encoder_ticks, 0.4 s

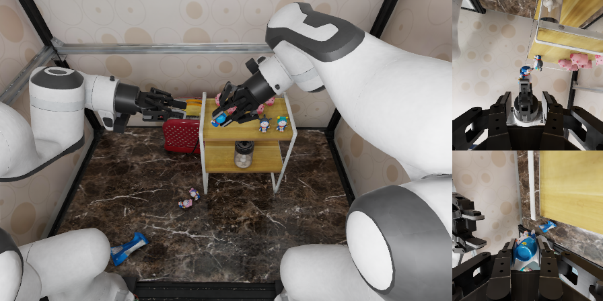R joints 0 -22 9 -133 55 97 -55, 373 -49 425, -20 76 -61, -5 -63 -77, 26. L joints 21 -35 -19 -149 -84 91 -120, 372 63 454, 5 -96 -28, 98 10 -17, 41. Camera -137 -69 892, 64 1 -77, 2 -100 0
2049,1794,2147,532,2679,3149,1426,26,2284,1649,1831,356,1090,3079,688,41

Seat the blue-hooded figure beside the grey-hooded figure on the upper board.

2068,1900,2127,717,2518,3008,1206,0,2295,1649,1853,363,1118,3054,686,41
